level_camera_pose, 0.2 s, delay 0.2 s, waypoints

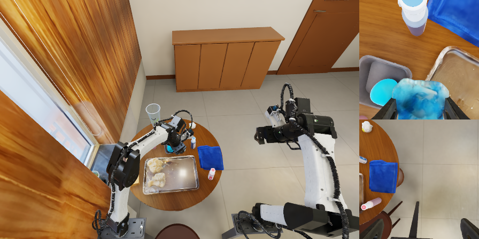R 365 560 384, -4 89 46, 100 1 6, 94. L -20 781 466, 26 95 15, 52 -1 -85, 54. Camera 871, -2 75 66, 100 3 0
R591640346496589546600501506094 L495695367526595515552499415054

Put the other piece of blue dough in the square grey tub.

L489698383517596521579499439052
